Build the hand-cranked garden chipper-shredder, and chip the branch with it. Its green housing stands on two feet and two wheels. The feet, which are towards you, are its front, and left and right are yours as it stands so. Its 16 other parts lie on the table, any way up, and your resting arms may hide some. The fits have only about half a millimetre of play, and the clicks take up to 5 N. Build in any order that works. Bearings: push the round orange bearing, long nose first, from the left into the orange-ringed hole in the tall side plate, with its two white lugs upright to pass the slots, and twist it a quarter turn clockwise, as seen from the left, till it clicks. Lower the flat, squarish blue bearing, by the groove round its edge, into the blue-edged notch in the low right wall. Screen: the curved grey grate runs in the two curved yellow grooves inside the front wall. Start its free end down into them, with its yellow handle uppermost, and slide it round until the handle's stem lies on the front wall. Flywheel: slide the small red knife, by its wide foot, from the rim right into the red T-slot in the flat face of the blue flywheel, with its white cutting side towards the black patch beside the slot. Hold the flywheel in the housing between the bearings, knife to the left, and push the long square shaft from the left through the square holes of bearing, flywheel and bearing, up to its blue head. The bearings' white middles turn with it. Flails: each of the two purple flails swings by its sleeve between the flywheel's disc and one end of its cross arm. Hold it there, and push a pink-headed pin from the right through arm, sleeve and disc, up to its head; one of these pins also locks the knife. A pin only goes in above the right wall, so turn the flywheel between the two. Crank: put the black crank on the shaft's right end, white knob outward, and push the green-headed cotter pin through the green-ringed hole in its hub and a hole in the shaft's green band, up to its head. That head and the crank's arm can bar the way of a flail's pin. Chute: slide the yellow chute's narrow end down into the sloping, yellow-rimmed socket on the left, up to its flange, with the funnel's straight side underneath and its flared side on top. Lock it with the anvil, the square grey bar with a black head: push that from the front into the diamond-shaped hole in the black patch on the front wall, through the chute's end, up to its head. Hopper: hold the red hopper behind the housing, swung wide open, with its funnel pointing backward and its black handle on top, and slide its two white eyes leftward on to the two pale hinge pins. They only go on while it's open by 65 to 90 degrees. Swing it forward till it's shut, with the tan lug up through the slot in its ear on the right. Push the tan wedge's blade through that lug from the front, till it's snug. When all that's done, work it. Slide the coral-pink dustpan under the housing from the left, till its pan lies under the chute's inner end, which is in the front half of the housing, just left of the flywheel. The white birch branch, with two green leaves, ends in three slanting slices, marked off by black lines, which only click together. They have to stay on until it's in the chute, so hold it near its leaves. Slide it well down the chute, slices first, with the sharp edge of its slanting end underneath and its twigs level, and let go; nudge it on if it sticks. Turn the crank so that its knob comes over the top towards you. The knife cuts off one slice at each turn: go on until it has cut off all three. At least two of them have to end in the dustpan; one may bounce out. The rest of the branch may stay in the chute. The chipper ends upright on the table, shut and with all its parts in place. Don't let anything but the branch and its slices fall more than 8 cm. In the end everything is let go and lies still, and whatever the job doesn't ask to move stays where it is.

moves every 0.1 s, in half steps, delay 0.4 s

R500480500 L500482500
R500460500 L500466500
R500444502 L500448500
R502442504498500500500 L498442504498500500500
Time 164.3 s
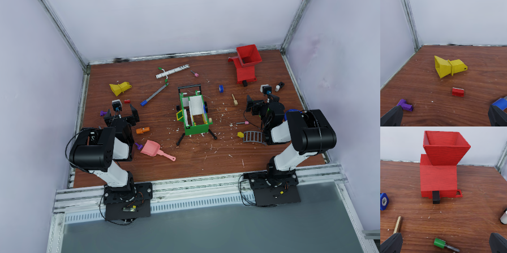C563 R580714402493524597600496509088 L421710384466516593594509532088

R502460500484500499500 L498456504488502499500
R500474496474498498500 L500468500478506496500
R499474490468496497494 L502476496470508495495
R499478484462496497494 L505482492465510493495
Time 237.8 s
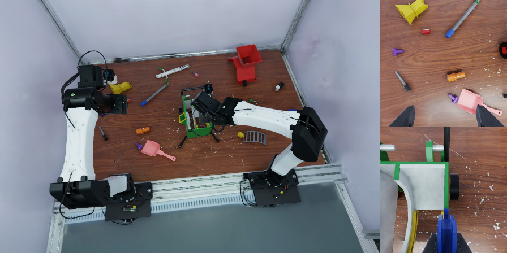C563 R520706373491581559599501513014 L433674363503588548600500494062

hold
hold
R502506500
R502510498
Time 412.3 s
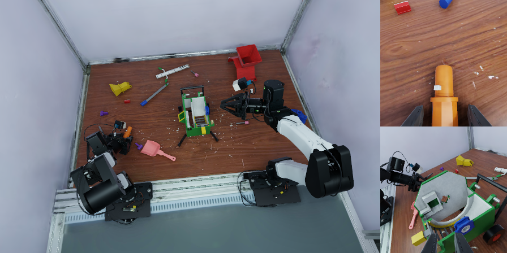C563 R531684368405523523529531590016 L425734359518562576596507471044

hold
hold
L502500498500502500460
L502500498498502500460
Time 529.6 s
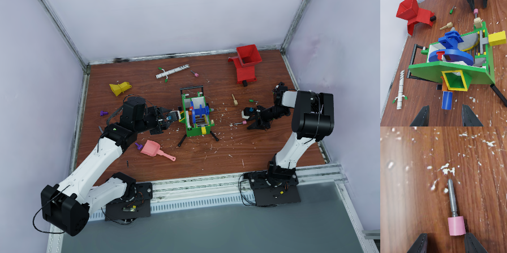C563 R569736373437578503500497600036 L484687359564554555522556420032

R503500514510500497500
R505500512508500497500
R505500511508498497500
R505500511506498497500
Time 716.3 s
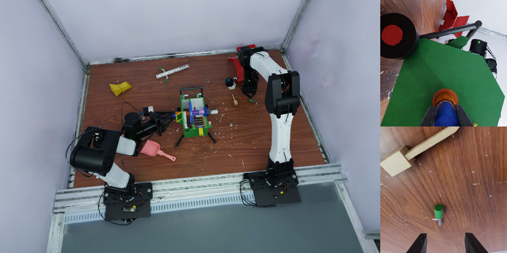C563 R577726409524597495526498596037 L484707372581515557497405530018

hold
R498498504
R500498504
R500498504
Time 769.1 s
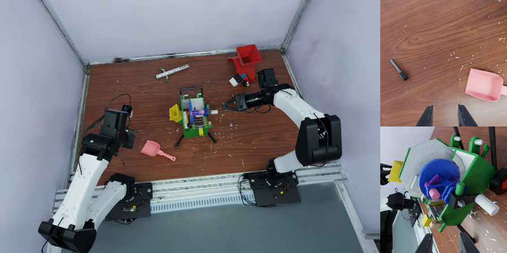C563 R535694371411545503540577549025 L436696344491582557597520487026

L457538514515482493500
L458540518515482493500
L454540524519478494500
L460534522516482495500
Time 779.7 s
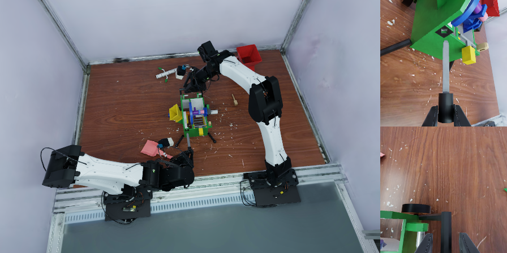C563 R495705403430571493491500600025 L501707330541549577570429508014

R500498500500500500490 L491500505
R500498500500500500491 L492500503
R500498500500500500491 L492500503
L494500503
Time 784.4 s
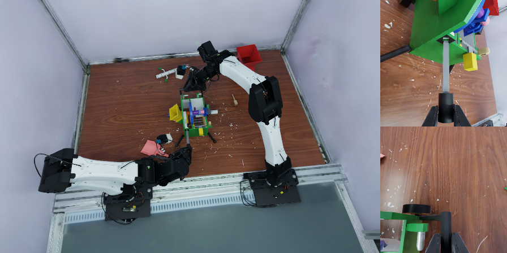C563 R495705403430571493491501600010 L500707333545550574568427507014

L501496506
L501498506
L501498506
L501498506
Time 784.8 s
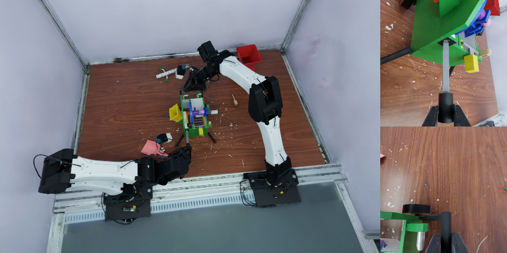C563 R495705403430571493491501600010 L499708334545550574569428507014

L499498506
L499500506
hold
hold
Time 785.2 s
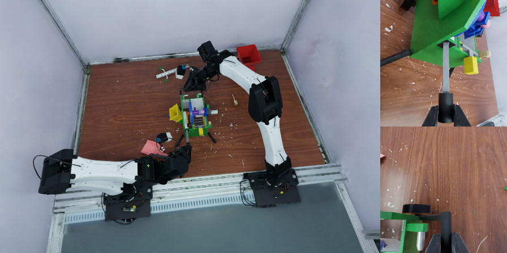C563 R495705403430571493491501600010 L499707334544550575569428507014

hold
hold
L499500516498500500508
L497500530
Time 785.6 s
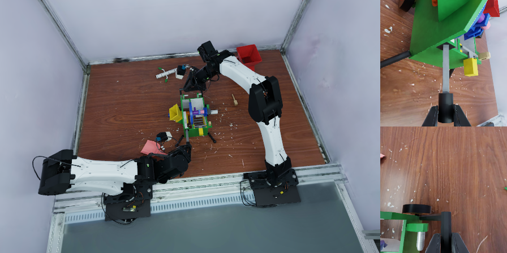C563 R495705403430571493491501600010 L499707335545550575569428507014

L496500540
L498500542
L497500530
L497500530
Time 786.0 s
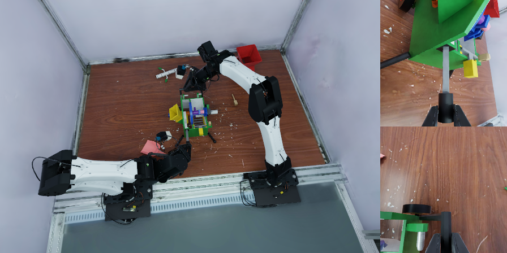C563 R495705403430571493491501600010 L499707337545550574568427508014

L497500530
L497500532504498500500
L498500524
L496498520
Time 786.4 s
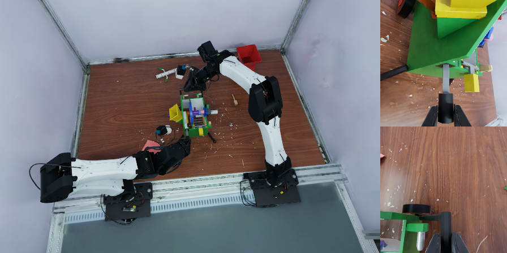C563 R495705403430571493491501600010 L499707342546551573568427508015

L496498520504496500500
L496496520504494500500
L496494524506492501500
L494494524506492501500
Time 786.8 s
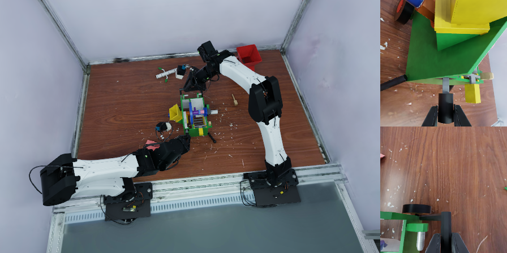C563 R495705403430571493491501600010 L498707345546550573568427507015

L494494522504494500500
L495494516504494500500
L495494514504494500500
L495494512504494500500
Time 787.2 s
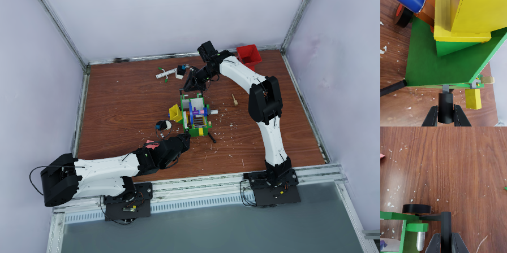C563 R495705403430571493491501600010 L498707347545550574568427507015

L495494512504494500500
L495494512504494500500
L495494510504494500500
L495494508504494500500
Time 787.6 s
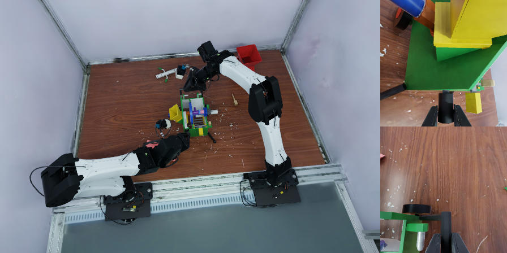C563 R495705403430571493491501600010 L498707348546550574568427507015

L495494508504494500500
L495494506502494500500
L495494506
L496494504
L496494504
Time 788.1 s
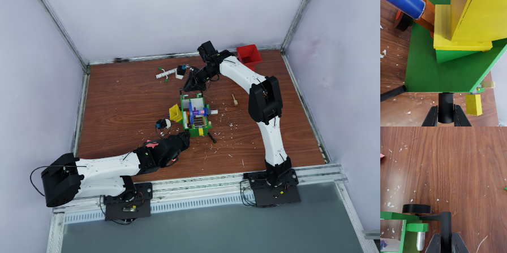C563 R495705403430571493491501600010 L498707349545550574568427507015

L496494504
L498494504
L498494504
L498494504
L498494504
L498494504
L498494504
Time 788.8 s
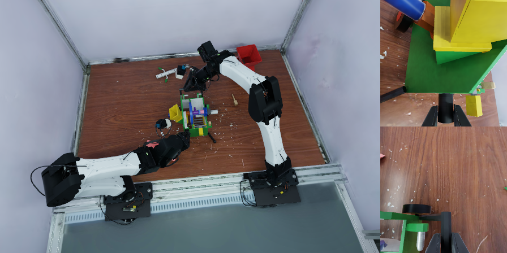C563 R495705403430571493491501600010 L498707349544550575569428507015

L498494504
L498496504
L498496504
L498496504
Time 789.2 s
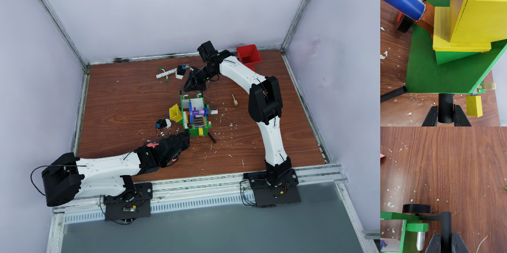C563 R495705403430571493492501600010 L498707349544550575569428508015

L498496504
L498496502
L498496502
L498496502
L498496502
L500496502
R500500500500500500521 L500498500502500500490
R500500500500500500521 L502498498
R500500500500500500517 L502498498500502500516
L502498498500502500516
L504500496500502500512
L524512480494516499500
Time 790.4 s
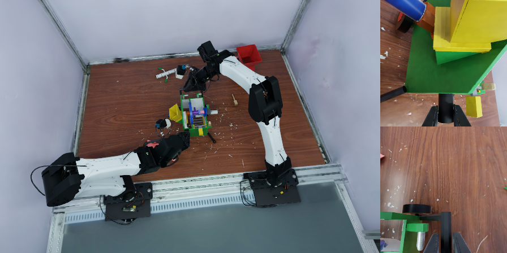C563 R495705403430571494492501600029 L498707349543550575569428508014

L528516478492520499500
L528518478490520499500
L526518478490520501500
L524520478490518501500
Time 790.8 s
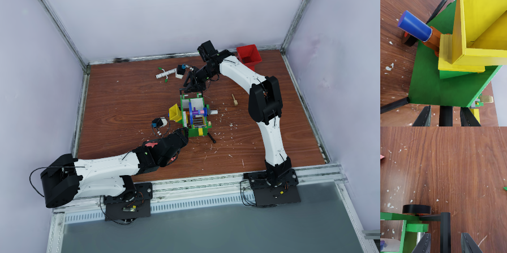C563 R495705403430571494492501600029 L494705352537546581568427510029

L522518480492518501500
L520514484492516501500
L513510487494512501500
L509508491496508500500
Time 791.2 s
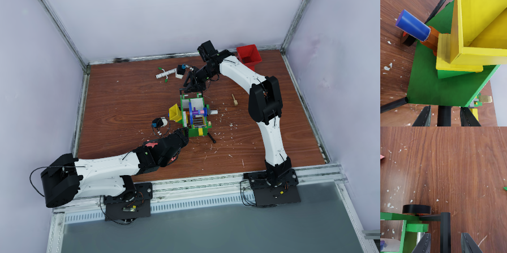C563 R495705403430571494492501600029 L495705352538546580568427510029

L503506494
L500504496
L498504498
L496504500
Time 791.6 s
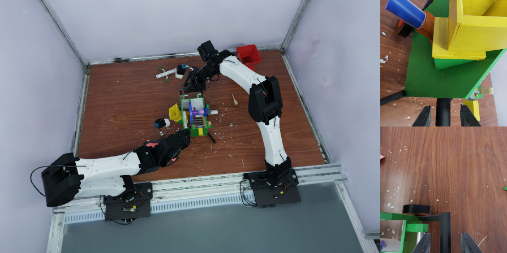C563 R495705403430571494492501600029 L497706350543549576568427508029

L496504502
L496504502
L496502502
hold
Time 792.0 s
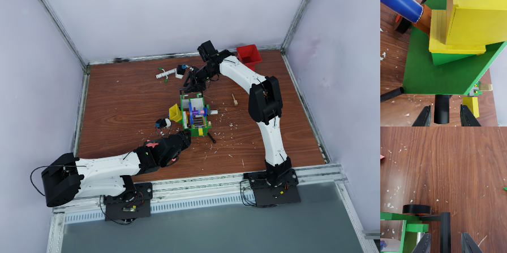C563 R495705403430571494492501600029 L498706349544549575568427508029

hold
hold
hold
R520484504 L498496496
R539466508 L497494492
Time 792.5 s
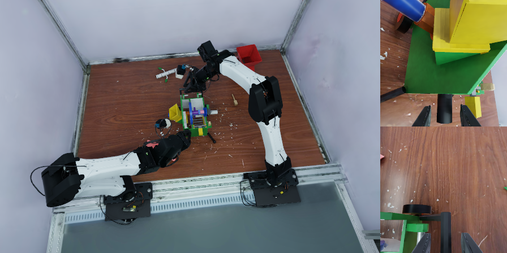C563 R495705403430571494492501600029 L498707349544549575568427508029

R548456506500504500500 L493492489
R551442513502510502500 L489492487
R557430515504524500500 L485496487
R563424516502534498500 L483498484498496504500
R576432521500546496500 L481498484498496504500
R585444536499552492500 L482496482498496504500
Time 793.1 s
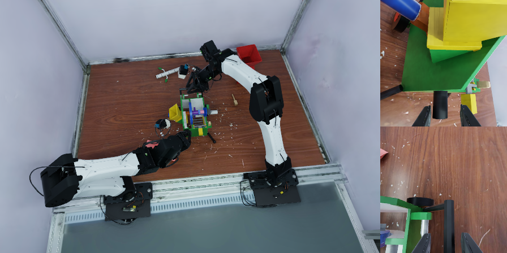C563 R500704403431572492493504600029 L498705348546548575567426506029

R569466536499544492500 L483498488498496504500
R568474542499544492500 L480492482499496506500
R574482543497546492500 L474484478501498506500
R569480538499540492500 L476480478
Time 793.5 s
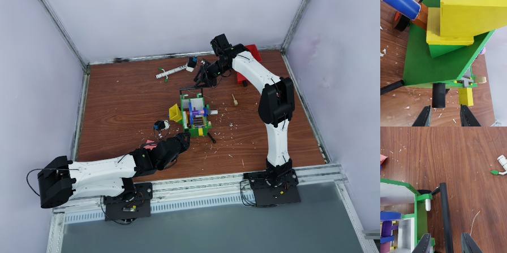C563 R508695404430572501506504600029 L497704346546548575567426505029

R578472547503544492500 L482464494508500505500
R582470548503544492500 L489452511511502509500
R576474543503540492500 L497446516513504509500
R582478546503542492500 L500436518515508507500
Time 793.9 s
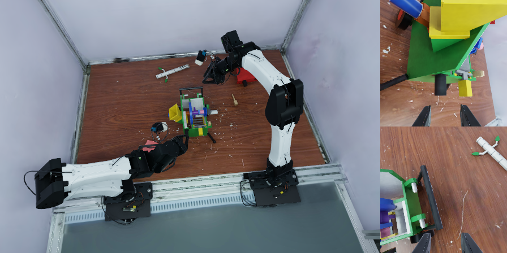C563 R520693409435575513527507596029 L495701342547547575568427503029

R586480548501544492500 L502438518515510507500
R580480543501542492500 L505446516513510509500
R586478546503544492500 L507462509507508507500
R590474548503544492500 L506476503504508504500
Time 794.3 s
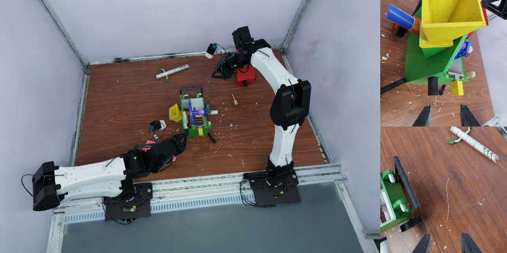C563 R530691415441577523543507590029 L494696343547544576570428498029

R584470546503542492500 L504488500500506504500
R588466550505544492500 L502490500
R590470552503544490500 L502490500
R586478548503542492500 L502488500
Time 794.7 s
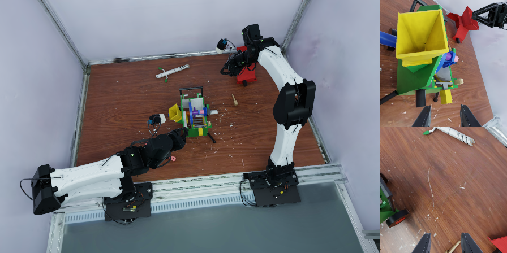C563 R541692420448580531559507580029 L495690345549541577572431492029

R590486550499544490500 L502488500
R594498551497546490500 L502492500
R586500548495542491500
R582502544495540491500
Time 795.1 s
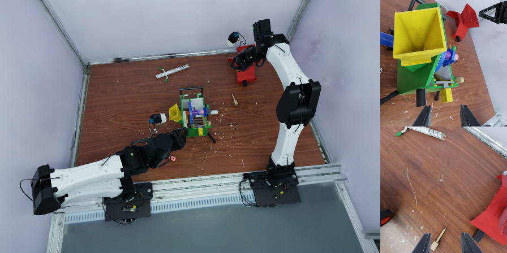C563 R552688425455580539571505570029 L495690345549542576572432491029

R573502539495538491500
R565500534497534492500
R558502529497530494500
R550502525499526494500
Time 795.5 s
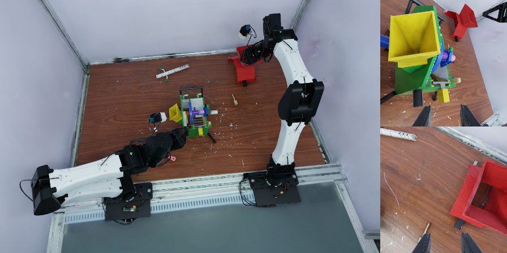C563 R564686432466582546583503555029 L495689345550542576572431491029

R546502522499524494500
R540502522499522494500
R540500524499520494500
R540502524499520494500
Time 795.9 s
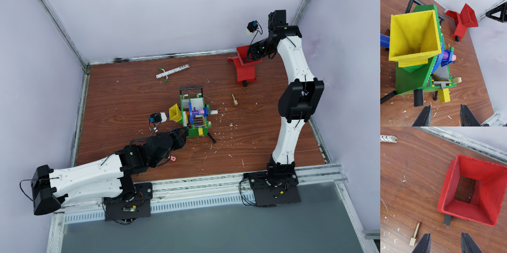C563 R570685435473583548589502546029 L495689345549542576572432491029

R540502522498520496500
R539504518498518496500
R533504515500516496500
R527504514500514496500
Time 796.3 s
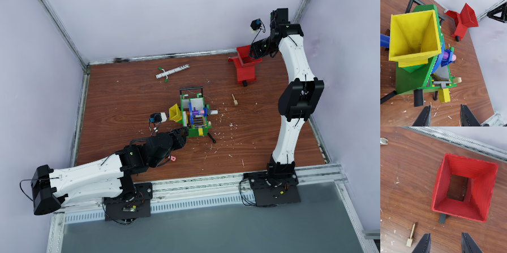C563 R573685437476584549591501541029 L495689345549542576572432491029

R523504514500512496500
R521504514500510496500
R521504514502510496500
R521502516502510496500
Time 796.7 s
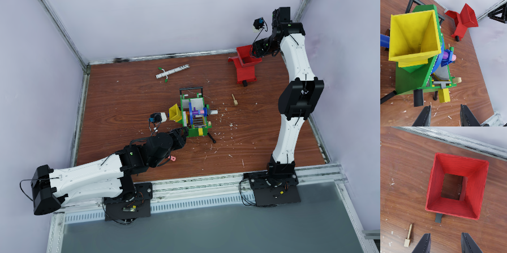C563 R576685437479584549593502537029 L495689345549542576572432491029

R517502514502510496500
R513500513502506496500
R505498509
R501494506
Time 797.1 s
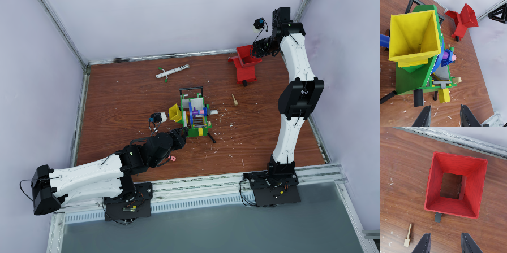C563 R577685437480585549593501536029 L495689345549542576572432491029

R500496504
R500496502
hold
hold
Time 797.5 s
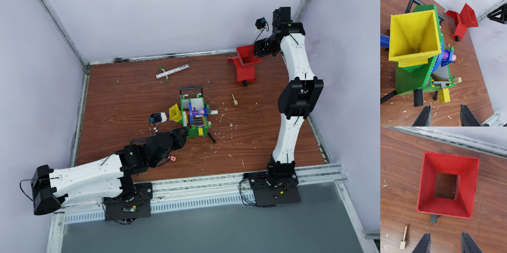C563 R578686439483585550594499533029 L495689345549542576572432491029

hold
R508506505505502509500
R517514510509504517500
R535528509513508529500
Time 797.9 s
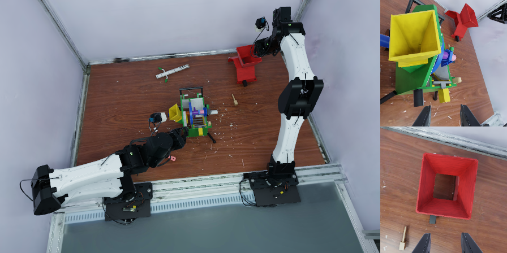C563 R578685439483585550594499533029 L495689345549542576572432491029

R545518510521510538500
R543498516530510543500
R532478527538508544500
R508466525535504533500
R491470529532500529495
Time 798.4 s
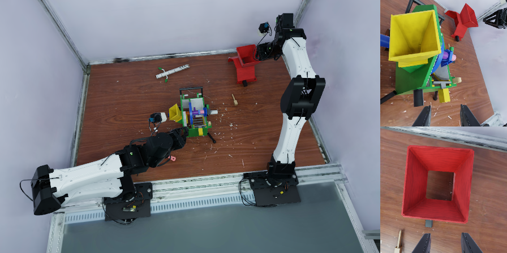C563 R585696440479584550596509527029 L495689345549542576572432491029

R481472528530500527495
R482478526526500526500
R482478516520500520500
R485474515517500516500
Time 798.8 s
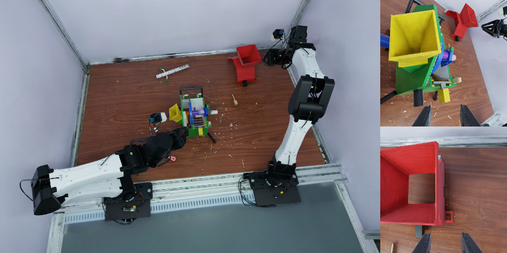C563 R593700443470574561595522520028 L495689345549542576572432491029

R485480513513498511500
R481488510509498509500
R479498506505496507500
R477506506503496506500
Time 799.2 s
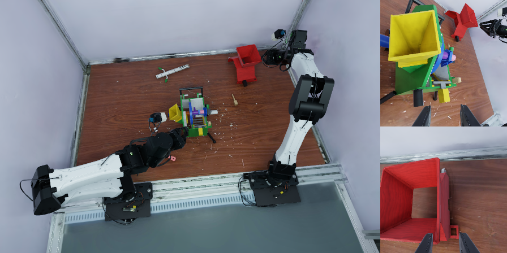C563 R591700447465565567593529521025 L495689345550542576572432491029

R475514506501496506500
R478516502499496506500
R478520498497494506500
R478520496495494506500
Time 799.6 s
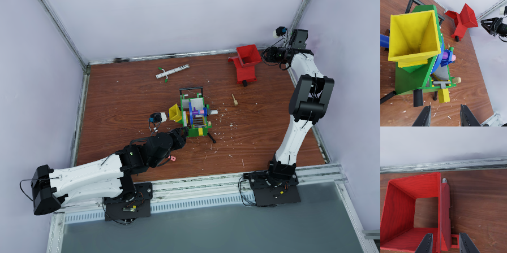C563 R591698449465561571593530521025 L495689345550542576572431491029

R478518494496494504500
R478516494498494504500
R478514494498494504500
R480514494498494504500
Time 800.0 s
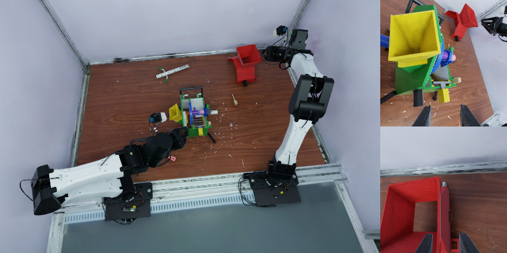C563 R591697451465560572593530521025 L495689345550542576572431491029

R486510497
R494506497
hold
hold
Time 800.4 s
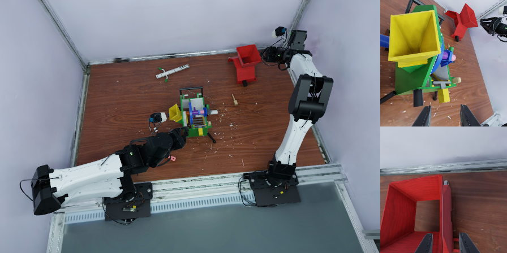C563 R589699450463560570592531522025 L495689345550542576572431491029

hold
hold
hold
R495510512
